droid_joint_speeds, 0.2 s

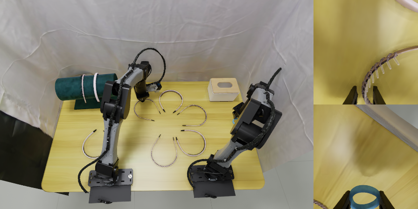R joints -36 98 65 -58 0 23, 234 -404 61, -1 1 -100, -86 -50 1, 39. L joints -19 133 106 -63 0 54, 419 86 13, -1 0 -100, -96 -29 1, 23. Camera -161 26 925, 51 -2 -86, -5 -100 0

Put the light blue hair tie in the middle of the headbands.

[0.00, 0.00, 0.00, 0.00, 0.00, 0.00, 0.64, 0.00, -0.07, 0.25, -0.32, 0.00, 0.00, 0.73]
